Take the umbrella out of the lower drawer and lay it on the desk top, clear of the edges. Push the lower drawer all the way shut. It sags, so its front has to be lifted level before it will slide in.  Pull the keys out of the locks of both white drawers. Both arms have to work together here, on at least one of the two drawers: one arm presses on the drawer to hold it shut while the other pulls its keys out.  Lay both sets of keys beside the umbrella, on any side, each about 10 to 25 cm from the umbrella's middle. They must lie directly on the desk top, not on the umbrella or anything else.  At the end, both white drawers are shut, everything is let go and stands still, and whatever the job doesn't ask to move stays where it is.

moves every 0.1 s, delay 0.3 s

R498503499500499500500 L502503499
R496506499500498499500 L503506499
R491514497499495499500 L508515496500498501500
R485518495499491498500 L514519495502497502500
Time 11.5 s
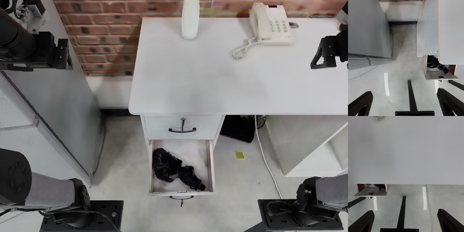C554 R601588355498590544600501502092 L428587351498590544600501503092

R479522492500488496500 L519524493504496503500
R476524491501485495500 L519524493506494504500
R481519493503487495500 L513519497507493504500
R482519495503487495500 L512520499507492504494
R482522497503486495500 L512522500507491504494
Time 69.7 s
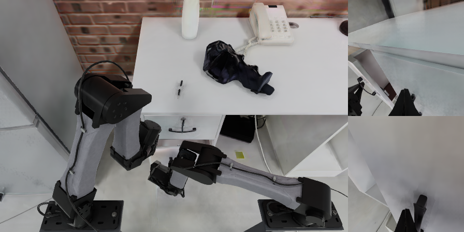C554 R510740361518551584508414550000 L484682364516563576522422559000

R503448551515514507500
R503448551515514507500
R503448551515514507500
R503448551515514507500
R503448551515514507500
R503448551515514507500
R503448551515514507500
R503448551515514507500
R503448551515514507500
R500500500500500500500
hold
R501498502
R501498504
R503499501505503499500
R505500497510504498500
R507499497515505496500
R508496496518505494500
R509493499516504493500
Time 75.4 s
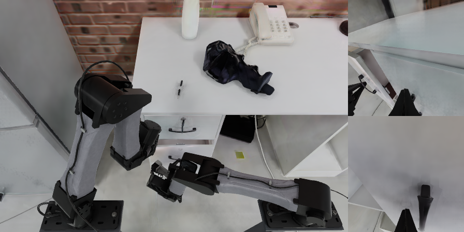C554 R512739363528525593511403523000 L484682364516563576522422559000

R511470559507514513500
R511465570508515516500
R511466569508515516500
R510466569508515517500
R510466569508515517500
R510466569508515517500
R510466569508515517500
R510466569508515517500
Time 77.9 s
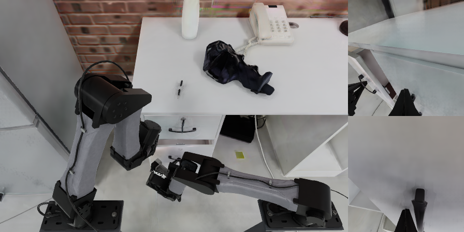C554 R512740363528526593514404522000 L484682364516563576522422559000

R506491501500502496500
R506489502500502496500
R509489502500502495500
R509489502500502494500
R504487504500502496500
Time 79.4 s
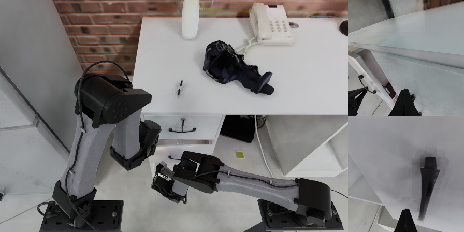C554 R518739361530525592507403524000 L484682364516563576522422559000

R504503499
R503503499
R502503499
R502503499
R502503499
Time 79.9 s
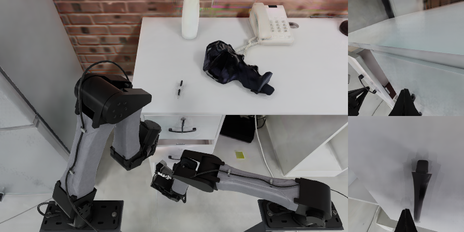C554 R518738362531525592506403524000 L484682364516563576522422559000

R502503499
R502503499
R497503499499499499500
R491504500499498499500
R487504501
R485504501499497500500
R489503506501500502500
R493501511502503504500
R499486527507508508500
R509470542512513510500
R513462550516516513500
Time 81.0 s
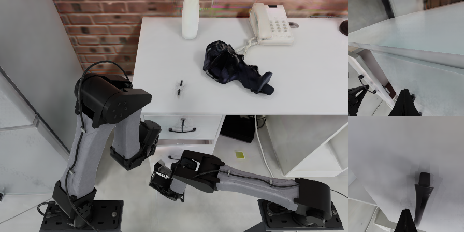C554 R515739363531525592503403525000 L484682364516563576522422559000

R515453558520519515500
R515454557520519515500
R514454557520519516500
R512455553520518515500
R500500500500500500500
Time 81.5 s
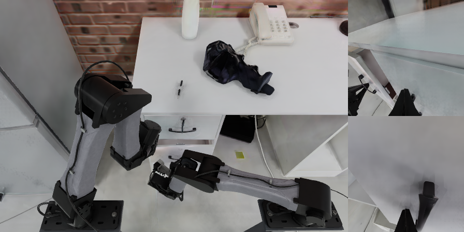C554 R516739364532526591502404526000 L484682364516563576522422559000

R500500500500500500500
hold
hold
hold
R496499495501499503500
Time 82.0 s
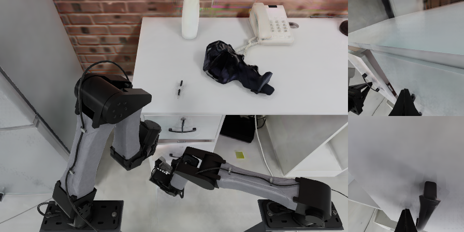C554 R517739366533527590503404527000 L484682364516563576522422559000

R492499491502497505500
R486499491502496505500
R479498493502495505500
R476496496502496506500
R478496500502497505500
R483494507503500507500
R488494512505502507500
R490480524508505510500
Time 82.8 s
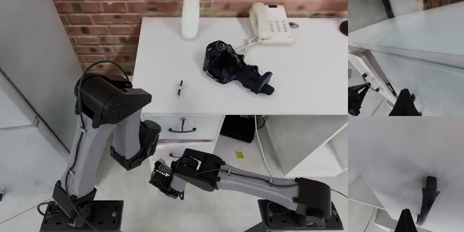C554 R516739365531526591503404527000 L484682364516563576522422559000

R487465537513508514500
R489457544515510516500
R490451551518513520500
R494452553518514519500
R497454553517514517500
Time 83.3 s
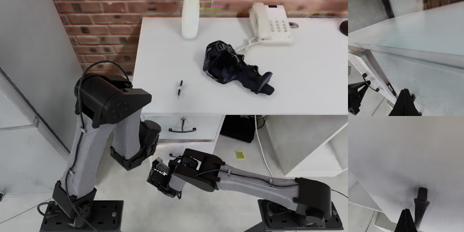C554 R513738366531526592503404526000 L484682364516563576522422559000

R500458551516514515500
R499459550516514515500
R496460549516513516500
R497462548516512517500
R495470537513509515500
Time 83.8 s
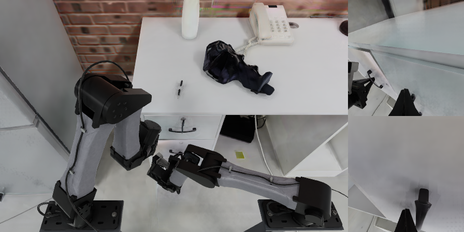C554 R513738371532528591505404527000 L484682364516563576522422559000

R493476529511507513500
R492481523509505512500
R491484519508504511500
R492486515508504510500
R492488512507503508500
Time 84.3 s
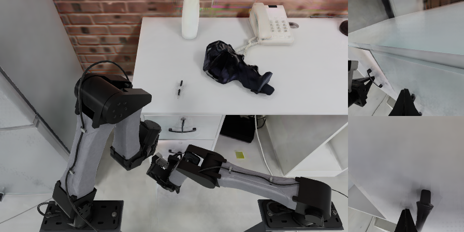C554 R513739371532528590503404529000 L484682364516563576522422559000

R493490509506503507500
R493492507506502507500
R494493504505502506500
R494495502505501505500
R495497500504501505500
R495498498504500504500
R495498498504500504500
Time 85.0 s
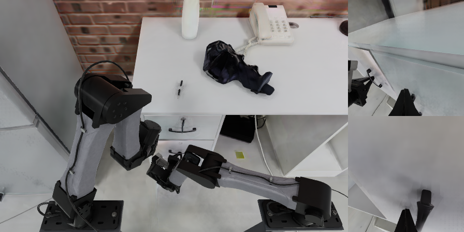C554 R513739371532528590503404529000 L484682364516563576522422559000

R496498499504501504500
R497498500504501504500
R497498500504501504500
R497498500504501504500
R497498500504501504500
R497498500504501504500
R497498500503501504500
R497498500503500503500
R497498500502500502500
R498498500
R498498500
R498498500
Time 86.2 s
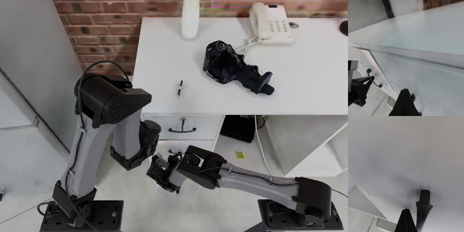C554 R513739371532527591506404527000 L484682364516563576522422559000

R498498497
R498499493
R498498484501500501505
R499497475500500501505
R502493467499499504508
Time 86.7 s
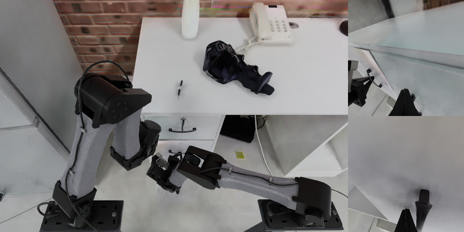C554 R513739371532526591507404526000 L484682364516563576522422559000

R507489464497499506508
R510476467498500512512
R506464472500501520508
R504456476501502525513
R502455477502501529510
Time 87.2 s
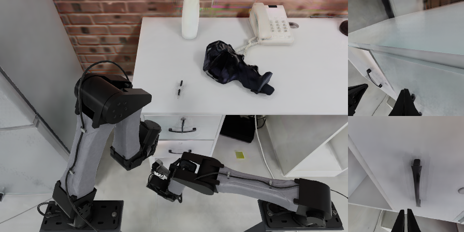C554 R515736359529523593514403520010 L484682364516563576522422559000

R502457476502501531514
R504459475502501531509
R503460478502501531512
R503460482501501531507
R501460490501501530507
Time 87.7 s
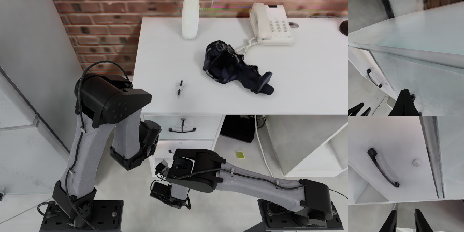C554 R518719349523524594543411513031 L484682364516563576522422559000

R499461497502501530500
R496462503502500530500
R494462506502499529500
R493461510502499529500
R490460511502498528500
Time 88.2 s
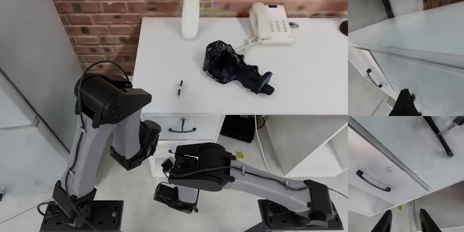C554 R519703345515523596573431505041 L484682364516563576522422559000

R490459514502498528506
R491459515502497527506
R491459514502496526505
R490460513502495526500
R489463512501494523500
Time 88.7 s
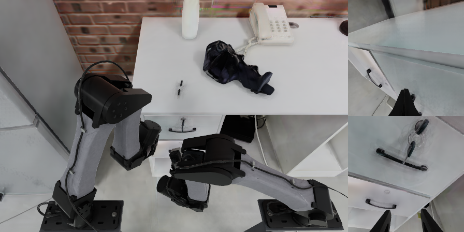C554 R517688348509518598593463498047 L484682364516563576522422559000

R488467512500493521500
R489476510499492515500
R490483508498491511500
R492492505497491505500
R492496504496491502500
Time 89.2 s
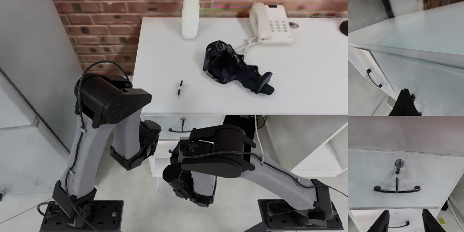C554 R516674351508512599600493493049 L484682364516563576522422559000

R492497504496491500500
R492498503496491499500
R492498503496491499500
R493499503495491498500
R492500503496492499500
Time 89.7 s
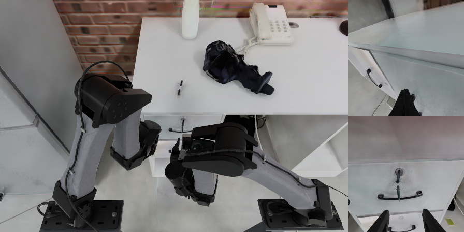C554 R516673352507511599600499493049 L484682364516563576522422559000

R491502502496492499500
R492506500497493497500
R495506499497495497500
R497504499498497497500
R499503500
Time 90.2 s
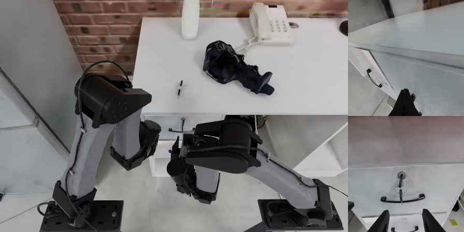C554 R515671353502513599600501498049 L484682364516563576522422559000

hold
hold
hold
hold
hold
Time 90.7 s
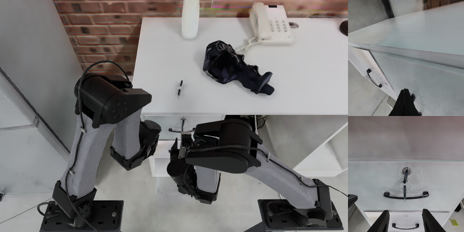C554 R513673353498516599600498502049 L484682364516563576522422559000

R501499502 L500502503500500500505
R501499504 L500503505
R500499509501502501500 L502506511
R499498514 L502510516
R497498519502502501500 L502512518
R494497523502502502500 L501513516500501500500
R492498524502501503500 L502507512
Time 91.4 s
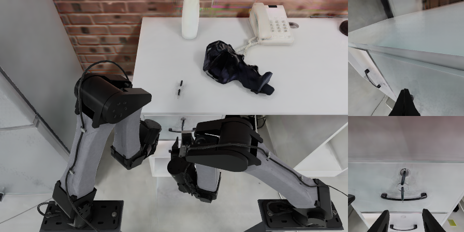C554 R515673355501516599600496500049 L485681367516561577520421558000

R493500524502501503500 L502503511502501500500
R494502522 L503498511503501499500
R494504519502500501500 L503496512504500499500
R494507513 L503496512504500499500
R494509509 L503496512504500499500
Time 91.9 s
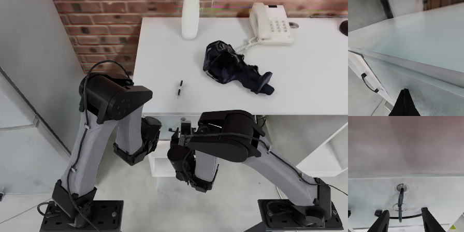C554 R515670363505514599600497496049 L485684369516562577521422559000

R496511504 L503496512504500499500
R497511502 L503496512504500499500
R498511501501499502495 L503496512504500499500
R498510501501499502495 L503495512504499498500
R498510501501499502490 L503495512504499498500
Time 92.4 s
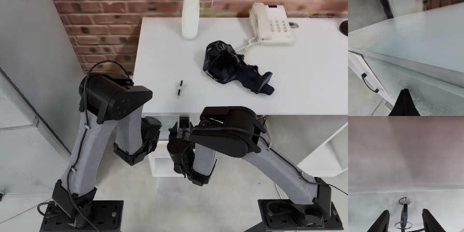C554 R514669368505513599600496495049 L485684369516562577521422559000

R498510501501499502490 L502494512504499498500
R498509500500499501490 L502493512505499498500
R499505500500500501490 L502492512505499498500
R498501500500500501490 L502491512505498498500
R499500500500500502490 L502490512505498498500
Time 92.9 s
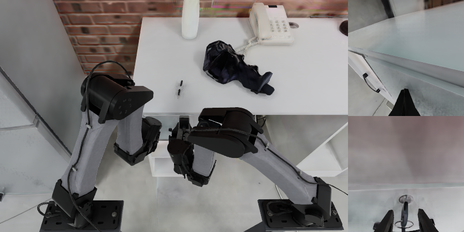C554 R514672368505513599600497495033 L485685369516563576522423559000

R500501499500500501490 L502490511505498498500
R501501499500500500490 L502489512505498497500
R501501499500500500490 L501490511505498498500
R501501499500500499495 L501490511505498498500
R501501499500500499495 L501490511505498498500
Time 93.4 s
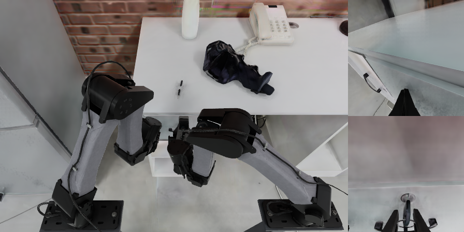C554 R513671368504513599600499496022 L485686369517563576523423560000

R501501498500500499495 L502490511505498498500
R501501496500500498505 L502490511505498498500
R501501490 L502490511505498498500
R502501485 L501490511505498498500
R504501479 L501490511505498498500
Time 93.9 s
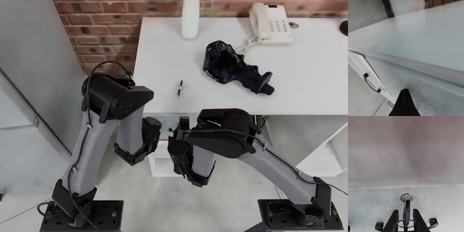C554 R513672368504512599600500496022 L485686369517563576523423560000

R504501472 L502490511505498497500
R504498466498501498500 L502490511505498497500
R504494463498502498500 L501490511505498498500
R506483473496502501500 L501490511505498498500
R506473482495503503500 L502490511505498498500
R505470487495503504500 L502490511505498497500
R504476487495502503500 L501490511505498498500
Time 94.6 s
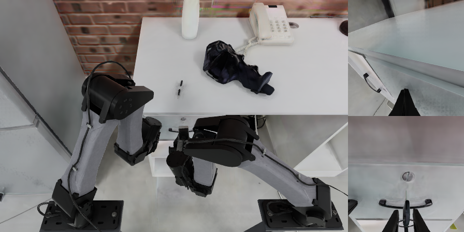C554 R513674358501516599600494500022 L485686369517563576523423560000

R507485486495501500500 L502490511505498498500
R508489487495501499500 L501490511505498498500
R506488488495500499500 L501490511505498497500
R503486489496500500500 L502490511505498497500
R502488491497500501500 L502490511505498498500
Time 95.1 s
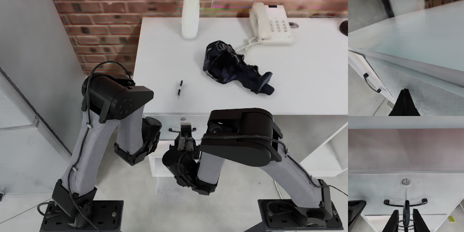C554 R514667355501522597600497500022 L485686369517563576523423560000

R502489491496499501500 L502490511505498498500
R503489490496499500500 L501490511505498498500
R502489491497499501500 L502490511505498497500
R501490492 L502490511505498497500
R501493493 L502490511505498497500
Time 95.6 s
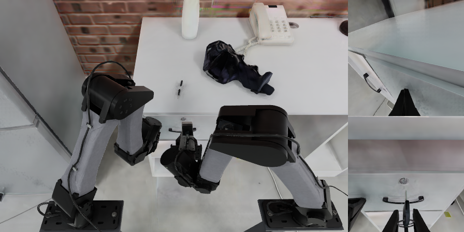C554 R515665353502526597600497499022 L485686369517563576523423560000

R502493493 L501490511505498498500
R501492494 L502490511505498498500
R501491494 L501490511505498497500
R500492496 L501490511505498497500
R500494498 L501490511505498498500
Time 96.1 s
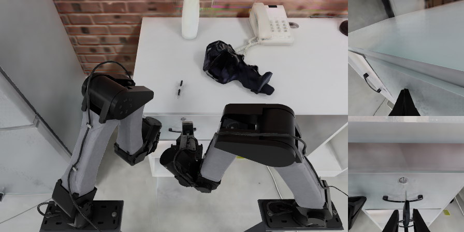C554 R515664353501528596600497500022 L485686369517563576523423560000

R501498499 L502489511505498498500
L501490511505498498500
L502490511505498497500
L501490511505498497500
L502489511505498498500
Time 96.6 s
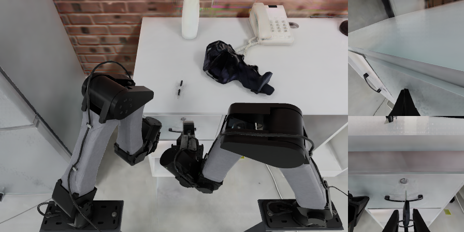C554 R515662351500528596600498500022 L485686369517563576523423560000

L502490511505498498500
R499496498499499500500 L501490509504498498500
R499492496498498499500 L501490507503499498500
R497482490495494498500 L501491501501500500500
R494475485492491497500 L501492494498501501500
R493469480490489495500 L500494487495503503514
R493469479488488493500 L500496480492505506509
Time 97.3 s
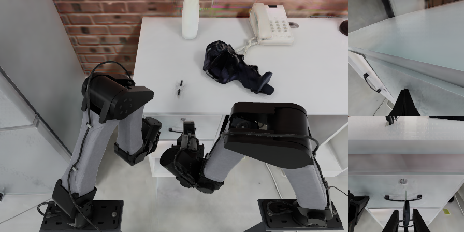C554 R515659350499529596600498502022 L485686369517563576523423560000

R497478480487488490500 L500497476492506506505
R500480485486487486500 L500498470490509508516
R501476490485485484500 L498506461486511510518
R498481494488488487500 L498507463487510509510
R499477505489487485500 L499510461486511510518
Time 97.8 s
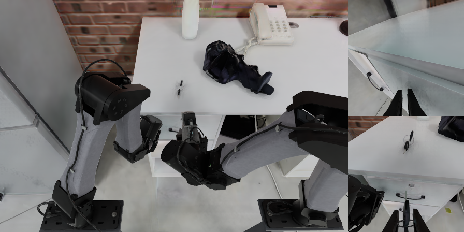C554 R513643343487540591599496516022 L485684368516567572527426562017

R504479515489486480500 L497517456483511512518
R510476526489485476500 L496518456484511511515
R510470531490484476500 L495516459485510509507
R505479522492486481500 L494517462486508508500
R506483522492484480500 L493517463486507507500
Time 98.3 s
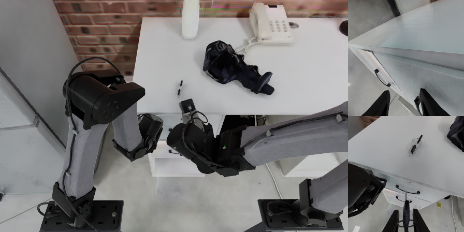C554 R515633345483555582594484530021 L486683365516572568536432564047

R508483524491482478500 L493515465488506507500
R510480532492481477500 L494514466488505506500
R509480536494480478500 L494513468489505506500
R507494534495478477500 L494512468489505505500
R506507533496477475500 L494512472490504505500
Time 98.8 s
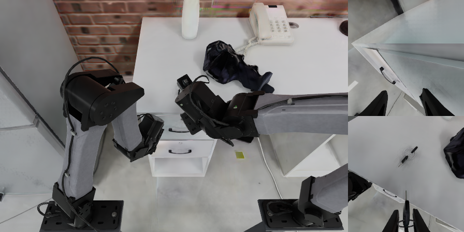C554 R520625355486566574583467545021 L485684363516574565539435565050

R503517535497476475500 L493512478492502505500
R501521536498476477500 L494510486494501504500
R498519534500479482500 L495506492496500502500
R495515534502481486500 L496503496
R490511532503485493500 L498501499
